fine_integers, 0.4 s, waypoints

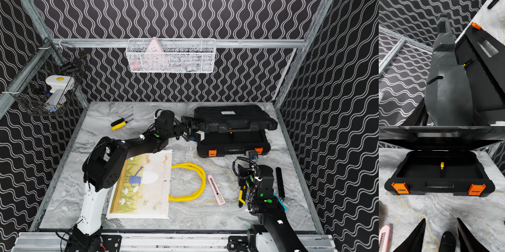R 286 -291 97, 87 8 -48, 9 -100 -1, 45. L 453 -110 167, 37 -91 -17, -47 -2 -88, 39. Camera -129 -58 891, 62 1 -78, 1 -100 0
28643,-29079,9668,-26565,-1113,-15660,4530,45342,-10973,16741,9699,-21643,19882,3885

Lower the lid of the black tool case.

28601,-29078,9594,-26498,-1046,-15811,4574,43519,-10976,14950,9298,-22588,19811,0
